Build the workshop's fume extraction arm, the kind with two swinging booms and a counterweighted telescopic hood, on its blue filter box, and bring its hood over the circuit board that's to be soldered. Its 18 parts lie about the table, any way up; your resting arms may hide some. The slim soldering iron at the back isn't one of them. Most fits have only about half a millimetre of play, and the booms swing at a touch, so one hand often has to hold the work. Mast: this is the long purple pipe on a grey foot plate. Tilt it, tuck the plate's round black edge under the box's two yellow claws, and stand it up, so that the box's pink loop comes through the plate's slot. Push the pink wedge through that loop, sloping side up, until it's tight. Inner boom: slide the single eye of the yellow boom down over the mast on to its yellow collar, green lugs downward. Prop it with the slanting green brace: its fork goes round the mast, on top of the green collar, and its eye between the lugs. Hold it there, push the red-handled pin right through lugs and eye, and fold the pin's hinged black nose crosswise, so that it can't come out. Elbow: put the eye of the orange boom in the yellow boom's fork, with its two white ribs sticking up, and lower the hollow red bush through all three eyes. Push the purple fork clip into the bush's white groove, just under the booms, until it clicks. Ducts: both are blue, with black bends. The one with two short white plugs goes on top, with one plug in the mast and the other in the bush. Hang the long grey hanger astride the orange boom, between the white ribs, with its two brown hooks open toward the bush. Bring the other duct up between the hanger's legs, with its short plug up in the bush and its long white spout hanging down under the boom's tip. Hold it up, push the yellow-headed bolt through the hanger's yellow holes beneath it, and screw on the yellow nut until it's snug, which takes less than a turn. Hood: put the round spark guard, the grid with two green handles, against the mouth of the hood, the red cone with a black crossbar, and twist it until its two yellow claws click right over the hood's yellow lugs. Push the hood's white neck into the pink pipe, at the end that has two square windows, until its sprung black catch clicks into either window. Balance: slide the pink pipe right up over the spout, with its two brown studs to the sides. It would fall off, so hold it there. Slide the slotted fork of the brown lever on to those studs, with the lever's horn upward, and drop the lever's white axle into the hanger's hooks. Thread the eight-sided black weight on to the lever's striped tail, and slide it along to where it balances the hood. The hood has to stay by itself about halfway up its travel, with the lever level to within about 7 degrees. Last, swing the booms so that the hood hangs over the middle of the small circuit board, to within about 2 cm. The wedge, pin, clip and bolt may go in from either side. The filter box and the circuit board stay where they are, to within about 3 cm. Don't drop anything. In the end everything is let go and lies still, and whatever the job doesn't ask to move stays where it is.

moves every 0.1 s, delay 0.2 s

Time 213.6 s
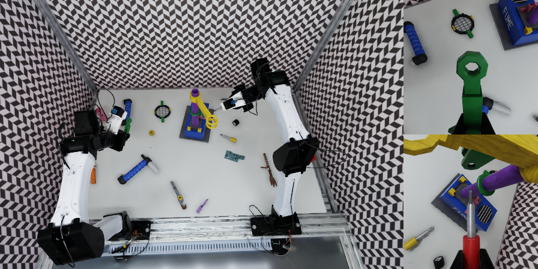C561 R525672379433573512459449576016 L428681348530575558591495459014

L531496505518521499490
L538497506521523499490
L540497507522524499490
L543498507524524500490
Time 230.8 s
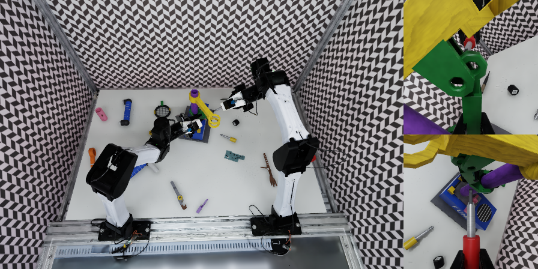C561 R525672379433573513459449576016 L502684374583500555543563435014

L497500505
L496500507
L495500508
L495500509
L495500509499497500490
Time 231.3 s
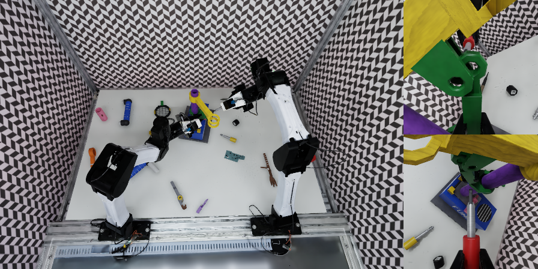C561 R525672379433573513459449576016 L502684374585500553541563434014

L495500510499496500490
L496500510500495500490
L495500510500495500490
L495500510500495500490
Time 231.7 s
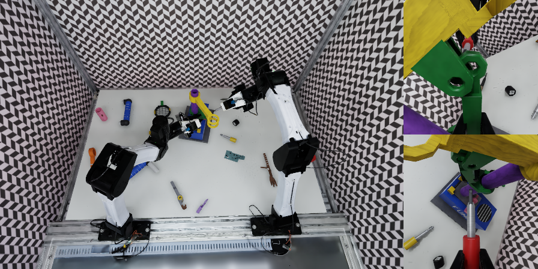C561 R525672379433573513459449576016 L502684374586500551540563433014

L496500509500495500490
L496500509500495500490
L495500509500495500490
L495500508500495500490
L496500506500496500490
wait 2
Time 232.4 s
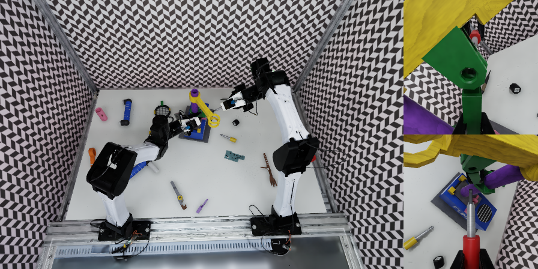C561 R525672379433573513459449576016 L500684376584501555542563435014

hold
R498500502500498500490
R497500504500497500490
R494500504500495499490
R492505501499494499490
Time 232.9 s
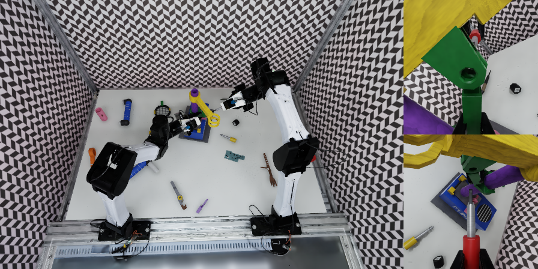C561 R525672379433573513459449575016 L500684376584501555542563435014

R493508498497495499490
R492508494497496499490
R490506494498497500490
R490505494
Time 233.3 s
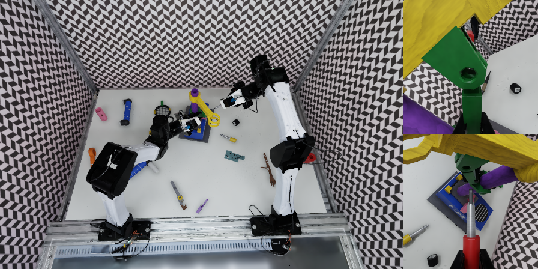C561 R524671381433573512456448573016 L500684376584501555542563435014

R492505495
R495500497
R496496499
R497495498
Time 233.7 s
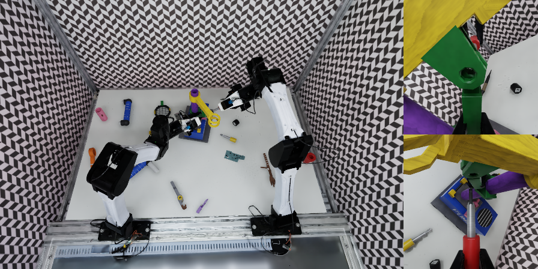C561 R522673379433574509454450574016 L501684376583500555543563435014

R497495498
R497495498
R497495498
R498496498
R499496498
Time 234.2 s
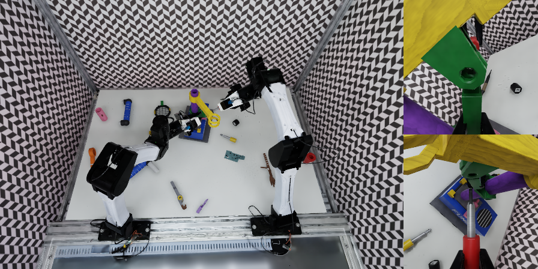C561 R522674379433574509454450573016 L500684376583500555543563435014

R500496499
R500498499
hold
hold
